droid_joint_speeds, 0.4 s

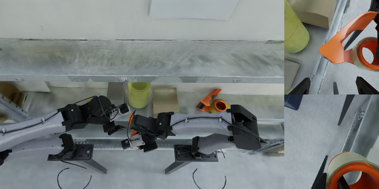R joints 78 77 46 -40 -12 -30, 17 -28 88, -15 36 -92, 93 36 -2, 18. L joints -61 54 36 -30 8 8, 120 60 141, 21 -63 -75, -95 -31 0, 75. Camera -165 -22 869, 51 -2 -86, 0 -100 2

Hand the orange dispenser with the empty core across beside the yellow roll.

[0.00, 0.00, 0.00, 0.00, 0.00, 0.00, 1.00, 0.00, 0.00, 0.00, 0.00, 0.00, 0.00, 0.18]
